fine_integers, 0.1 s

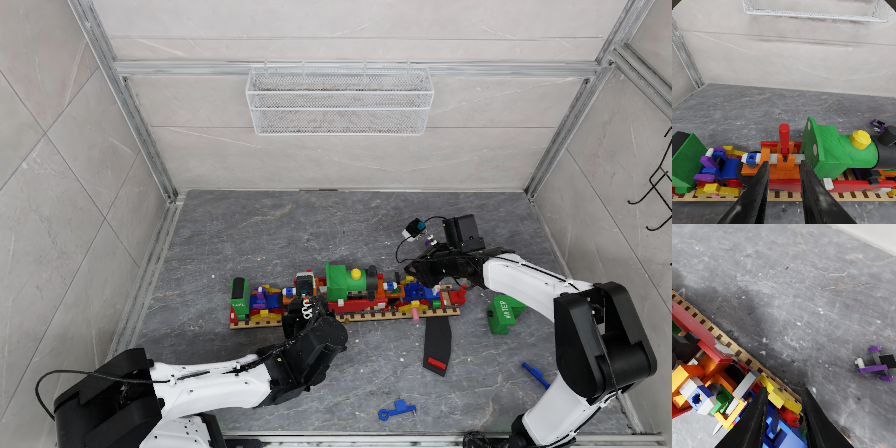R 396 -134 104, 45 47 -76, 67 -74 -6, 32. L 279 113 176, 97 5 -26, 6 -100 5, 30. Camera -120 65 888, 64 -1 -77, 0 -100 1
39642,-13373,10358,-25273,-9351,-9020,3240,27899,11336,17590,24828,1264,19152,3019

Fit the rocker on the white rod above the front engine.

42613,-14322,12024,-26695,-6332,-10980,3250,27898,11338,17584,24858,1245,19139,3090
